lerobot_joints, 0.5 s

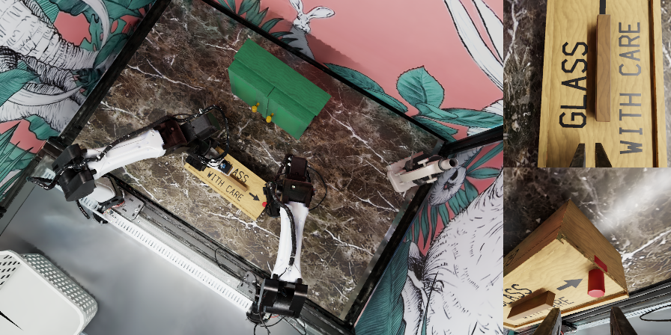R joints 23 100 83 -77 -18 66, 260 -141 129, -19 25 -95, -70 -71 -5, 36. L joints -30 95 69 -46 26 59, 271 59 113, -1 -52 -86, -100 5 -2, 8. Camera 203 -116 1229, 10 7 -99, 53 -85 0
{"right_j1.pos": 22.9, "right_j2.pos": 100.4, "right_j3.pos": 82.9, "right_j4.pos": -76.7, "right_j5.pos": -18.2, "right_j6.pos": 65.9, "right_grip.pos": 39, "left_j1.pos": -29.8, "left_j2.pos": 95.4, "left_j3.pos": 69.0, "left_j4.pos": -46.3, "left_j5.pos": 25.7, "left_j6.pos": 58.6, "left_grip.pos": 9}

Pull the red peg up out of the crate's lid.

{"right_j1.pos": 23.2, "right_j2.pos": 101.0, "right_j3.pos": 82.0, "right_j4.pos": -78.6, "right_j5.pos": -19.1, "right_j6.pos": 66.5, "right_grip.pos": 39, "left_j1.pos": -29.8, "left_j2.pos": 95.9, "left_j3.pos": 68.7, "left_j4.pos": -47.1, "left_j5.pos": 27.5, "left_j6.pos": 60.1, "left_grip.pos": 9}
